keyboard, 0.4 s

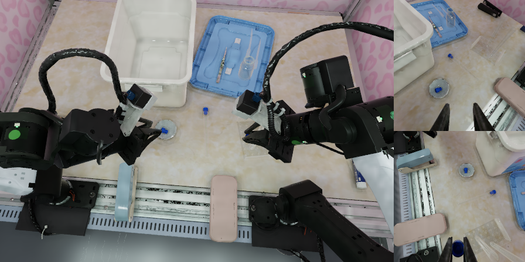R 113 489 208, -61 76 20, 32 0 95, 14. L -97 505 232, 61 62 49, 68 -10 -72, 29. Camera 704, 0 91 41, 100 0 0

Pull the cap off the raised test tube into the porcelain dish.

R> a80 f60 w29 i1 q2 j2 x14 L> a5 r2 s1 q1 j1
